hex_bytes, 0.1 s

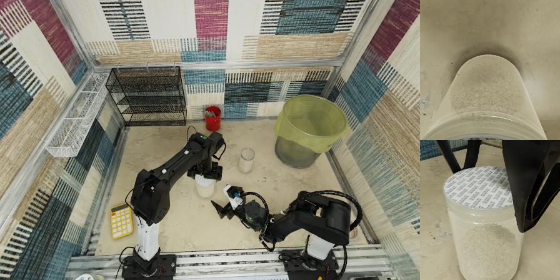R 30 809 345, -69 20 69, 71 0 71, 94. L -38 786 412, -1 100 -2, 99 0 -15, 94. Camera 905, -2 78 62, 100 2 0

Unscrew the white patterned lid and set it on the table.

7FA7FF8327E88127FB0007FD7F68038008008006BC
